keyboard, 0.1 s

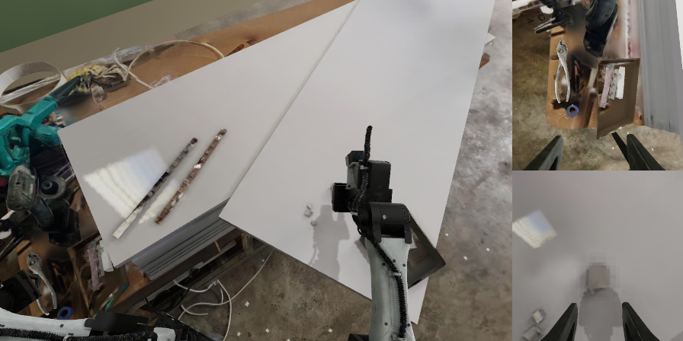R 234 691 336, -1 79 61, 100 2 -1, 42. L -525 690 98, -25 84 48, 83 -7 56, 59. Camera 970, 0 86 50, 100 0 0

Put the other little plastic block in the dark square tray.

R> d1 r1 w1 L> x1
